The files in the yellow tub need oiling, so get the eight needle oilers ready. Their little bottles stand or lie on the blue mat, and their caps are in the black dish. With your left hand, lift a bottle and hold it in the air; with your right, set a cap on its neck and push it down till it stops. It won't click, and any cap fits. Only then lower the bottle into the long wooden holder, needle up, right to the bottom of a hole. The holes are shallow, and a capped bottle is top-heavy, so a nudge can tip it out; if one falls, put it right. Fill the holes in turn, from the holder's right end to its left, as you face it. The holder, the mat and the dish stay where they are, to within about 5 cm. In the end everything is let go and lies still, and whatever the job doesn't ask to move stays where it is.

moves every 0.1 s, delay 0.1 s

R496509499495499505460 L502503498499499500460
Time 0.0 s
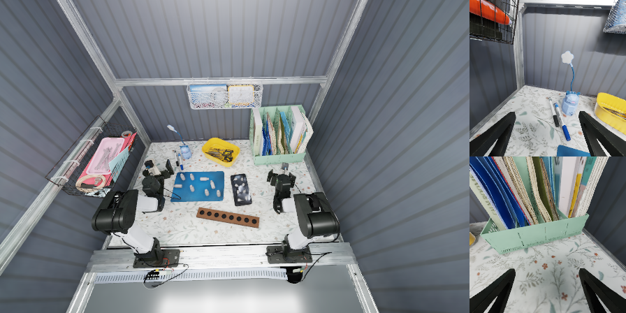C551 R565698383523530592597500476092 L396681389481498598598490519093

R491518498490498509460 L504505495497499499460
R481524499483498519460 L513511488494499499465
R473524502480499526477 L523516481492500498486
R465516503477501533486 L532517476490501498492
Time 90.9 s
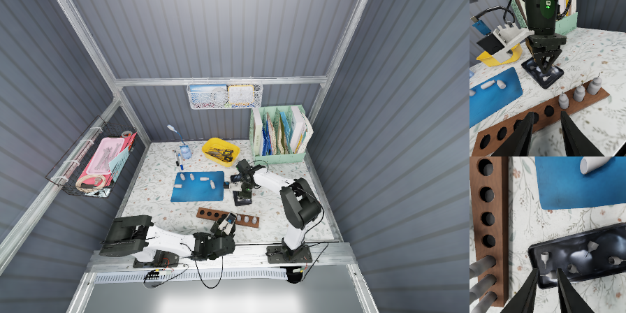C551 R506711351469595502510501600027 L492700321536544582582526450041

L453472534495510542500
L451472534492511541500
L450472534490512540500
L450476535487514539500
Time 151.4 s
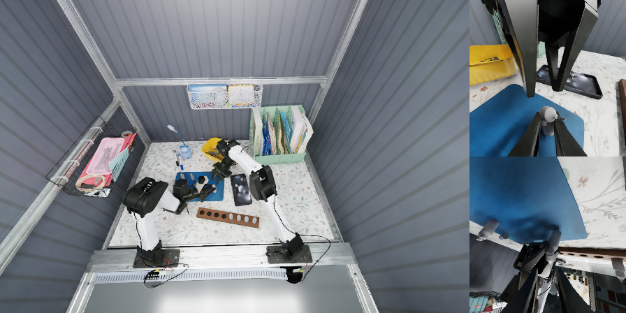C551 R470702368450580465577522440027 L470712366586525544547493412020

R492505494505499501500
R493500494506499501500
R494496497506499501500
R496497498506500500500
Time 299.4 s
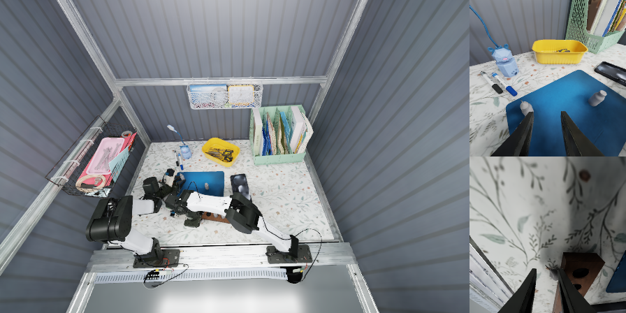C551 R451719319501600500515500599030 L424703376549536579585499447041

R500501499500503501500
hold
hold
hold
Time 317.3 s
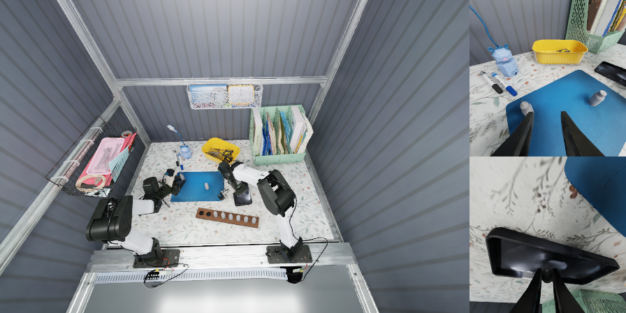C551 R506718362515598513448497585015 L424703376549536579585499447041

R502512498497499498500
R500505499
hold
hold
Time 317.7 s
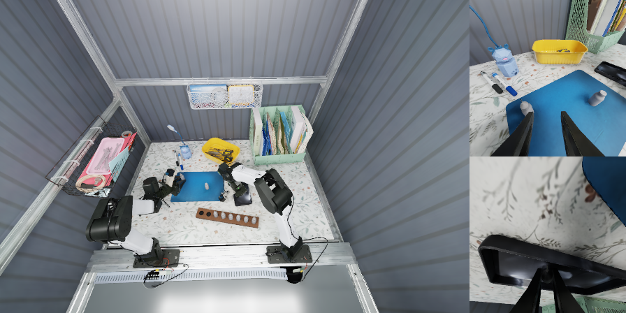C551 R507722361517598510447500585015 L424703376549536579585499447041

hold
R500500500
hold
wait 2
R500500499500500500514
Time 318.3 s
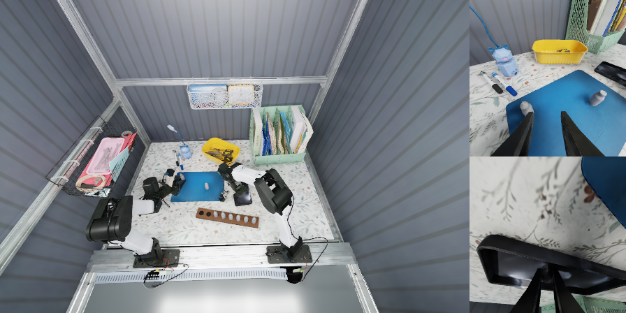C551 R507722361517598511447500585015 L424703376549536579585499447041

R500500499500500500512
R500500500500500500507
hold
hold
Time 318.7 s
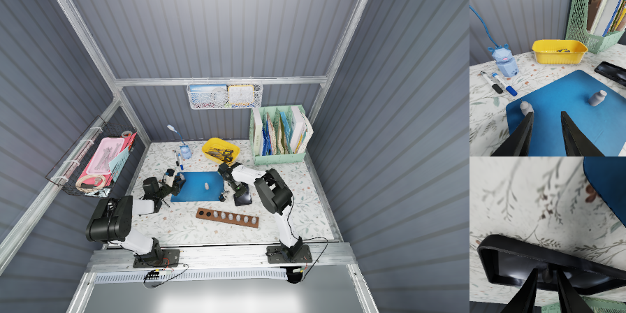C551 R507722361517598510447500585026 L424703376549536579585499447041

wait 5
R501498499
R502497498499500499500
R503491497
R503486496498500498500
R504479495
R503471496499501499500
R500467501502507501500
R499464503504512502500
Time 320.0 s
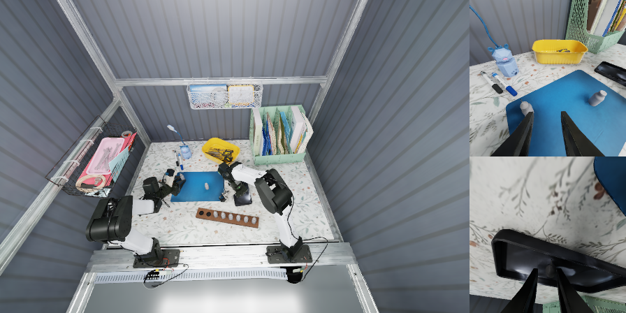C551 R508719360520598508447504585026 L424703376549536579585499447041

R498468505508525504500
R499474505510536505500
R501481503512545505504
R501483504513549505500
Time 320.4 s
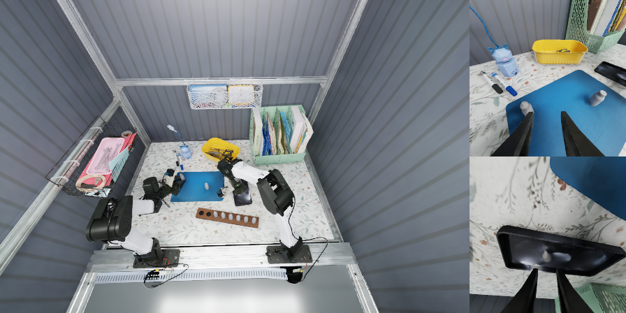C551 R507714361519598509466498594027 L424703376549536579585499447041

R501484505514551506500
R501484506514552506500
R500484506515552506500
R500484506515553506500
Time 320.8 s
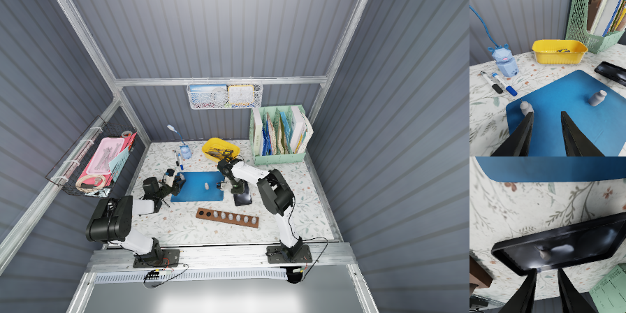C551 R508714360521597509511488599029 L424703376549536579585499447041

R500484506516553506500
R500484506516553506500
R500484505516552506500 L501500501500498500500
R500484505517552507500 L502500501499496500500
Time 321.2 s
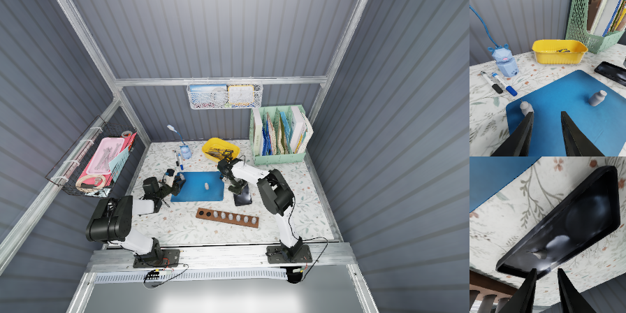C551 R508714361522597510556479580029 L424703376549536579585499447041

R499483505517552507500 L512497498499496500500
R499483505517552507500 L523495495499496500500
R499484504517552506500 L536491491500500500500
R499484503517552506500 L542489490501503500500
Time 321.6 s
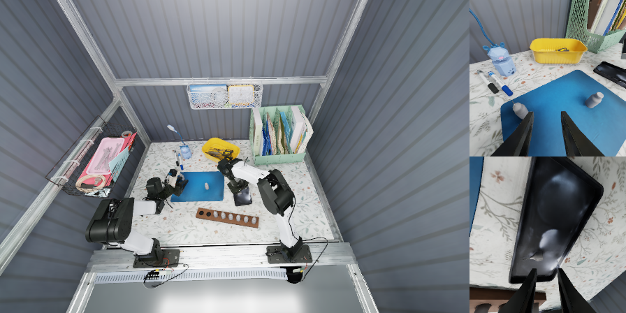C551 R509713361523597511587474542029 L429703375548537579586499448041

R499484504518552506500 L547491491501509499500
R498484504518551506500 L551494491500514499500
R498484505519551506500 L549496494501518499500
R499484505519551506500 L548496498502522499500
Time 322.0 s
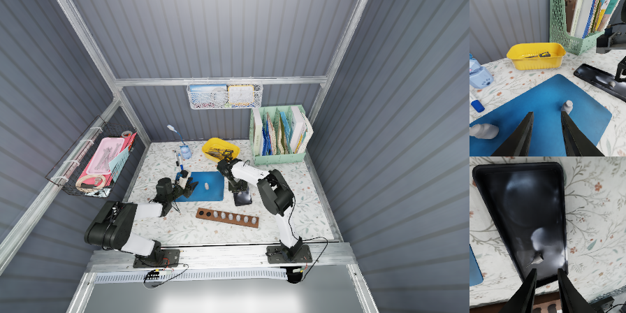C551 R509713360525596511597476494029 L445701371558536573578500438041

R499484506519551506500 L536504501502519499500
R499485506519551506500 L527509501502517499500
R498485507519549506500 L515511500501510500500
R498486507519547506500 L509508501501505500500
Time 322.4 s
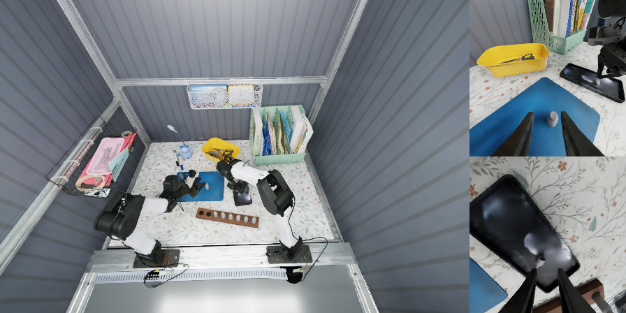C551 R508713361526596511583483447029 L455704371569536563568498427041

R497487507517540505500 L506500502502503500500
R497489508515534505500 L505497502503503500500
R498491507511522503500 L505497502502503500500
R499494507508512501500 L505497502502503500500
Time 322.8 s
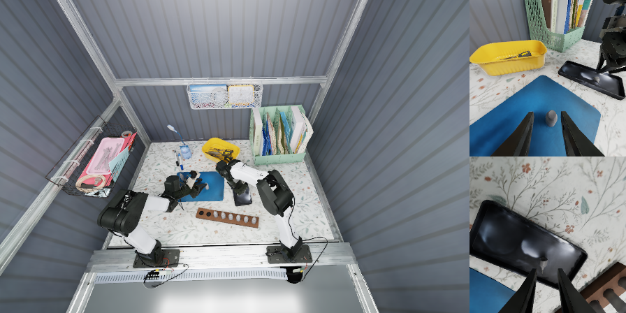C551 R508713361527596512559493420029 L455706371570537562567498426041

R499494506506506500500 L505497502502503499500
R499494506505503499500 L505497502502502499500
R500494505505502499500 L505497501
R500494505505501499500 L503498500
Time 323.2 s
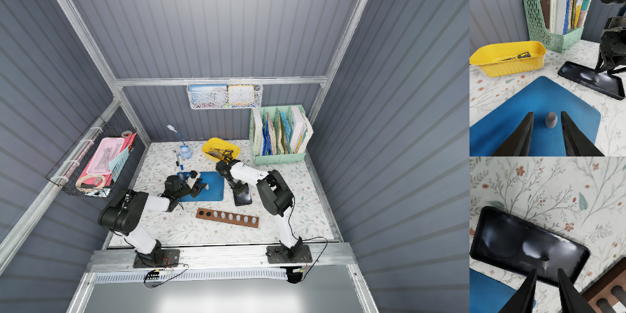C551 R508713361526596513554496416029 L456705371570536561566499425041

R500494505504501499500 L503498500
R501494504504501498500
R501494503503501498500
R500494503503501499500
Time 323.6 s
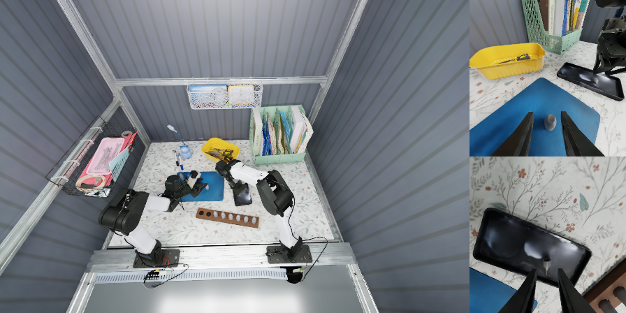C551 R508713362527595514553497416029 L456705371571535561565499424041

R500495502
R500495502
R500496501
R499496501
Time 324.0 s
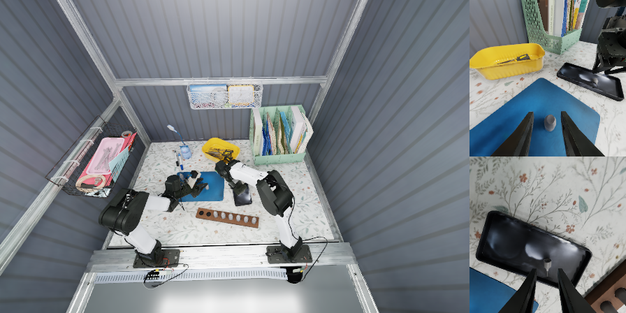C551 R508712362528595516553498415029 L457705371571535561565499424041

R500497500
R499497500
hold
hold
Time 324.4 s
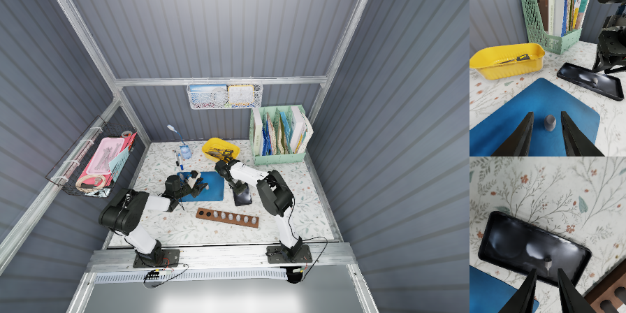C551 R508712362528595516553499415029 L457705371571535561565499424041

hold
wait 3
R499501499 L499501501
R498502499 L500501501
R497503498 L501502501
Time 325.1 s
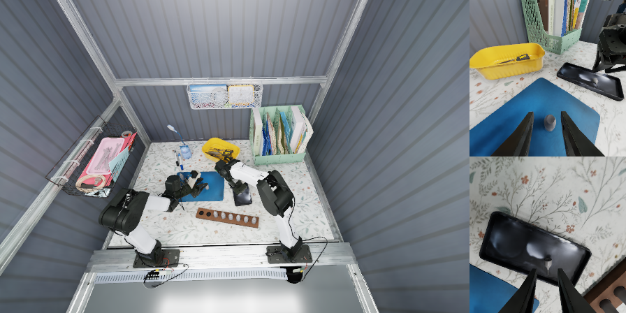C551 R508711362528595516553499415029 L457705371571535561565499424041

R496504497 L502502501
R495506498500499501500 L503501501502500500500
R494507498 L504499501503499500500
R495513499501499501500 L502503502504499499500
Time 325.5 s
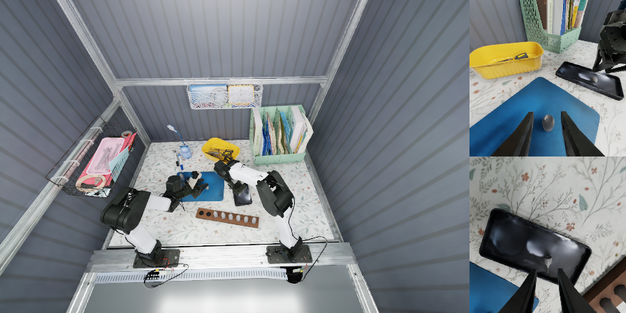C551 R507711362528595517553499415029 L458706371572535560564499424041

R495519500 L501509502503499499500
R498523499 L499517501
R500526498 L498519498
R502527497 L498517497500499500500
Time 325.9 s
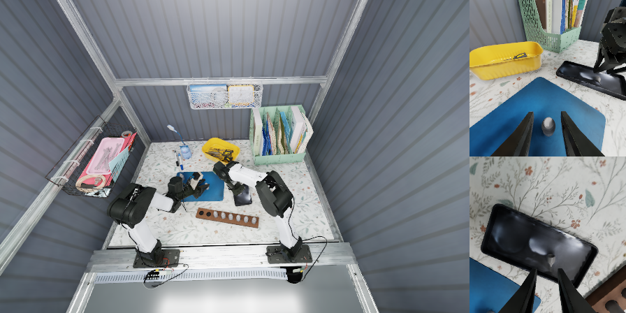C551 R505713362526595519554502416029 L459709372572534561564501423041

R503527497 L498514498
R503525497497500498500 L498511498500499500500
R503524497497500498500 L498511497
R504522496496500497500 L497509496498499500500
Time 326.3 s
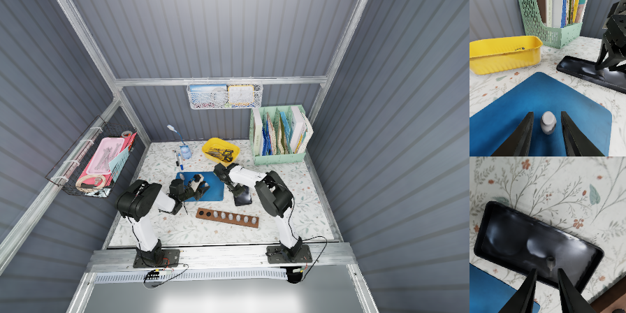C551 R505716362525595520554503416029 L459714372572534561564501423041

R505523495496500497500 L497508496
R506523494496500496500 L498506496
R506522494496500496500 L497505496
R505521495496500497500 L497505496
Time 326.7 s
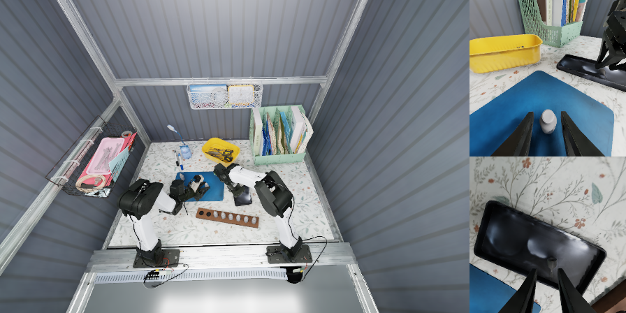C551 R505716362525595520554504416029 L459715372572534561564501423041

R505521495496500497500 L497504496
R505521495496500497500 L497504496
R505518495496500497500 L497505496
R503510497497500498500 L498504497
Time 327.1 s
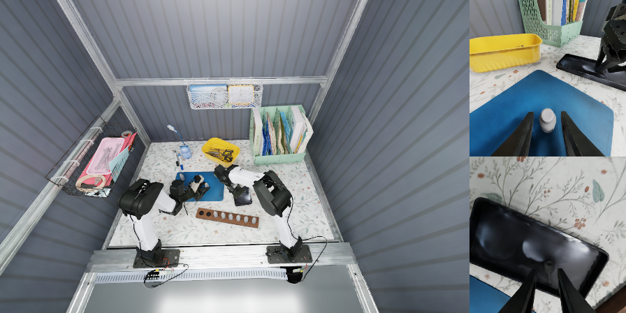C551 R506720361527595518554501416029 L458716371572534560564500423041

R500503500 L499502499
hold
hold
hold
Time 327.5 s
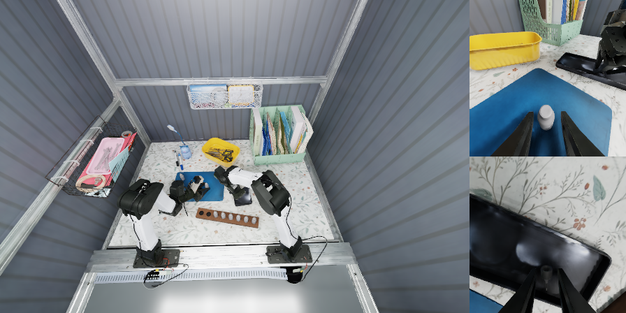C551 R506722361528595517554499416029 L458716371572535560564499424041

R499500500500500501480 L500501500500500500474
R499500500500500501480 L500501500500500500474
R499500500500500500489 L500500500500500500486
R500499500500500500495
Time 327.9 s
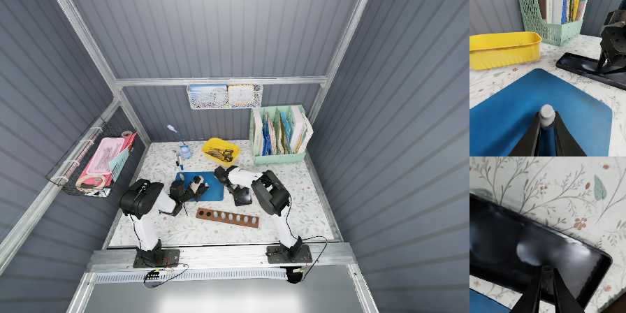C551 R506722361528595517554499416015 L458716371572535560565499424019

R500500500500500500495
R500499500500500500495
R501494494497499500505 L500500500500500501506
R503489489494499499500
R501474483487499505500 L499502499499500501500
R497458480481498510500 L499504498498500501500
R488443480477499521500 L499500497497500501500
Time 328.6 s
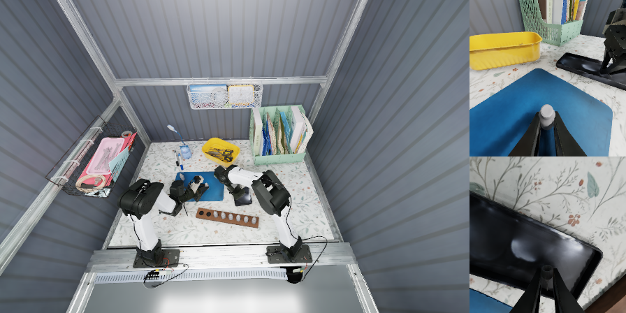C551 R506720358526596510554494416015 L458716371572535560565499424019

R483433480475500529500 L499496496496500501500
R472430479476501533500 L501481491498501500500
R462431478478501534500 L503466486501501498500
R448437478480500534500 L510456476506501495500
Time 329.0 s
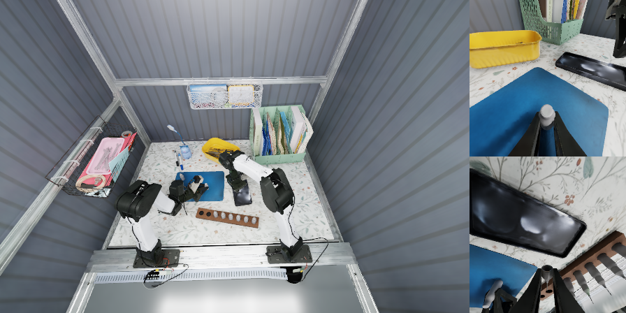C551 R499704357500599489554491416015 L458714369571536560565498424019

R441445477480499534500 L518455468508500494500
R440463482481497533500 L532469469506501494500
R441478486482496532500 L541477479506501493500
R454496490486496526500 L542487493505501494500
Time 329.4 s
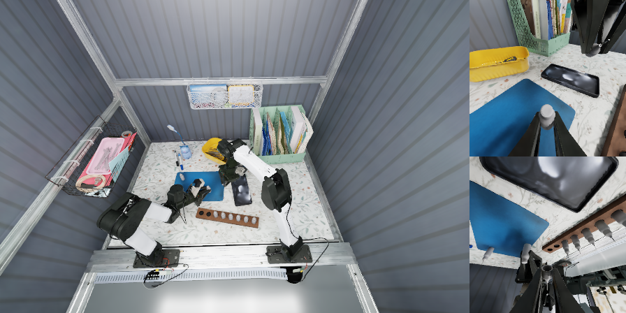C551 R483688356467591476555498417015 L466704358575530558561500421019

R466507496490497521500 L538496500503501496500
R482509498495498513500 L526495506502500497500
R495512497497498505500 L519487509504501497500
R498507497499498502500 L510484509505500497500
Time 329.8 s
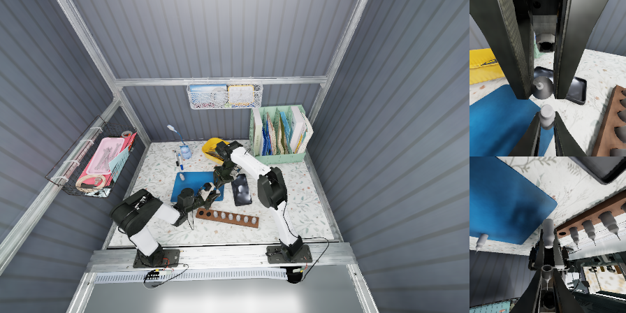C551 R474691354454582466557497418015 L477706355578529555558498418019

R499503498 L506487507504500497500
R498501499 L504490506503500498500
L503490506503500498500
R499500499 L504490505503500498500
R499500499 L504490505503500498500
R499500498 L503491504503500498500
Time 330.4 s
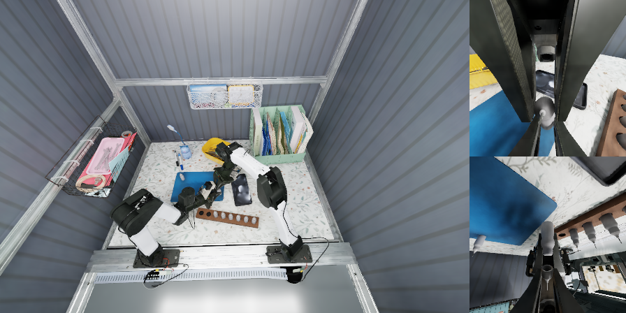C551 R474692354454582465558497418015 L478704356579528555558499418019

R499500498 L502493503
L501496502
R499498500 L500498501
hold
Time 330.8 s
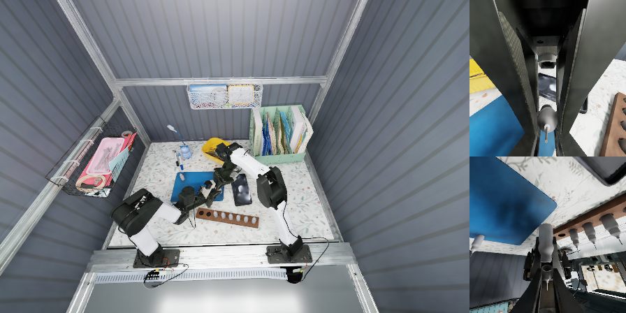C551 R474693353454581464558498419015 L479702357579525556558500418019

hold
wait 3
R503502502502501498500
R506504505504501496500
R510507507506501493500
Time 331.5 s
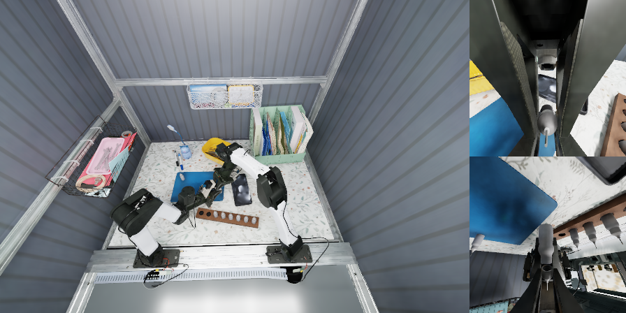C551 R474693354454581464558498419015 L479702357579525556558500418019

R513508509507501491500
R513508510508501490500
R513507509507501490500
R512506508507501491500
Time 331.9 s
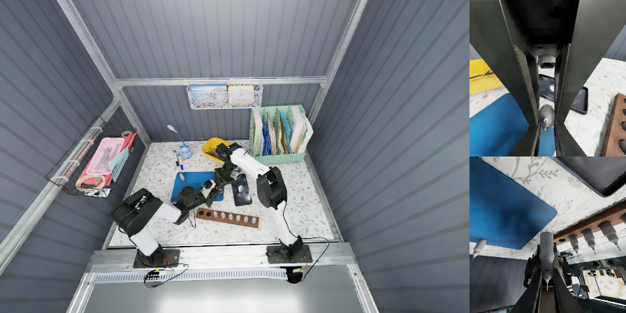C551 R476695355458585468558498419015 L479702357579525556558500418019

R512505508506501492500
R512505508503501496500
R512504508500501500500
R511504507495501507500
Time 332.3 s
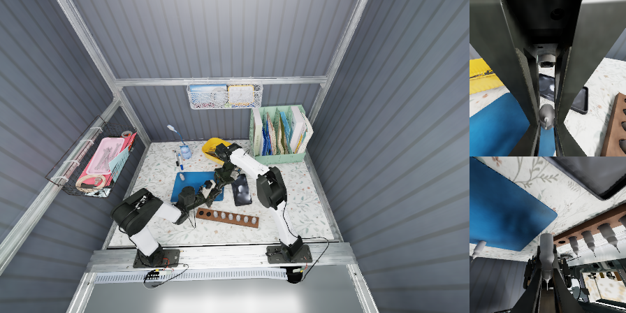C551 R476695355459585468559498419015 L479702357579525556558500419019

R511504507490501513500
R509504506486501518500
R507505505484501520500
R505507504484500520500
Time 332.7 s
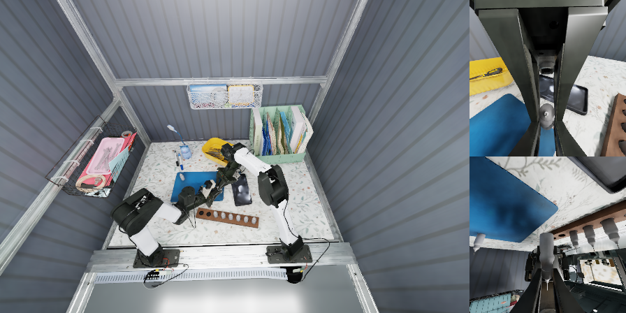C551 R476694355446573459559498419015 L479702357579524556558501418019

R503508502485500520500
R502508501488500517500
R501507501490500514500
R501505500493500510500
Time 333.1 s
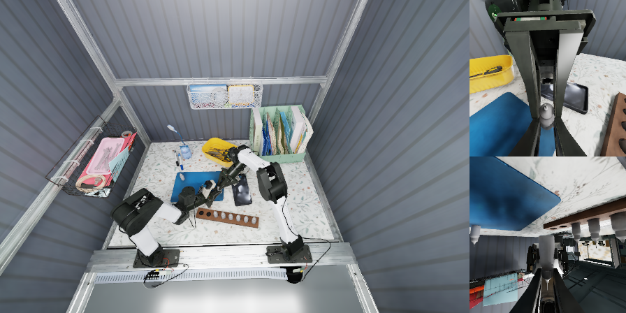C551 R476696356433554450559498419015 L479702357579526556558500419019

R501504500495500508500 L501498499
R501503500497500504500 L501497500
R501503500497500503500 L501497500
R501503500 L501497500
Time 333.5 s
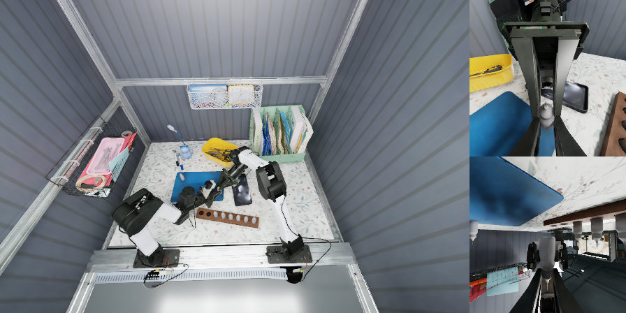C551 R476696355429547447559499420015 L479703357579526556558500419019

R501503500 L502497500
R501502500 L502497500
R501502500 L501497500
R501502500 L501497500
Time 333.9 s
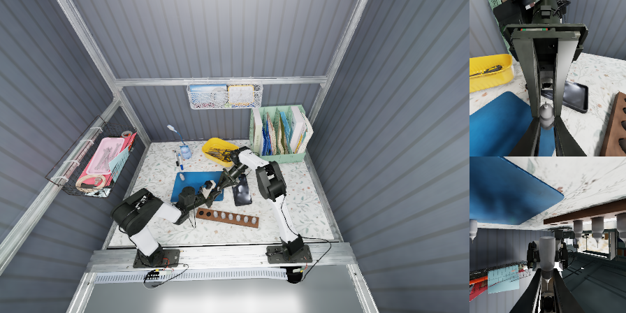C551 R476696355428545447559499419015 L479703357579526556558500419019

R501502500 L501497500
R501502500 L501497501
R501502500 L500497501
R501502500 L500497501
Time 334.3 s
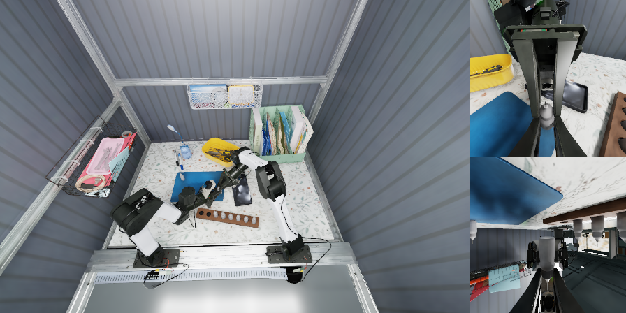C551 R476696355428544446559498419015 L479703356579526556558500418019

R501502501 L501497501
R501502501 L501497501
R501502501 L501497501
R501502501 L500497501
R501502501 L501497501
L501497501
L501497501
L500498501
L500498501
L501498501
L501498501
L501498501
L500498501
L500497501
R500501500501500499514 L500498501
